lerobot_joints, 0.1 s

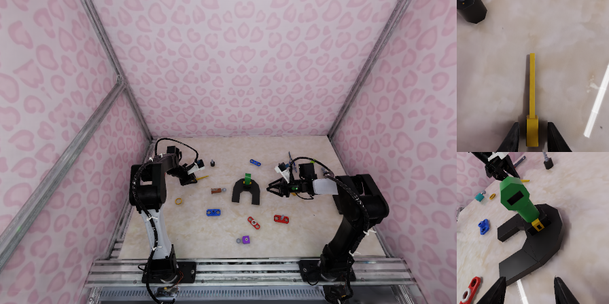R joints 4 105 46 4 -61 -19, 340 -131 63, 20 89 -41, 76 -40 -51, 45. L joints 4 119 79 -39 28 69, 421 254 16, 18 -46 -87, -93 -38 1, 28. Camera -133 67 872, 66 0 -75, -1 -100 -1
{"right_j1.pos": 4.2, "right_j2.pos": 105.1, "right_j3.pos": 45.7, "right_j4.pos": 3.6, "right_j5.pos": -60.8, "right_j6.pos": -18.6, "right_grip.pos": 49, "left_j1.pos": 4.1, "left_j2.pos": 119.5, "left_j3.pos": 79.1, "left_j4.pos": -39.5, "left_j5.pos": 28.3, "left_j6.pos": 69.4, "left_grip.pos": 30}

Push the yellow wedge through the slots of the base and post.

{"right_j1.pos": 4.2, "right_j2.pos": 105.1, "right_j3.pos": 45.7, "right_j4.pos": 3.6, "right_j5.pos": -60.8, "right_j6.pos": -18.6, "right_grip.pos": 49, "left_j1.pos": 4.1, "left_j2.pos": 119.5, "left_j3.pos": 79.1, "left_j4.pos": -39.4, "left_j5.pos": 28.2, "left_j6.pos": 69.3, "left_grip.pos": 27}
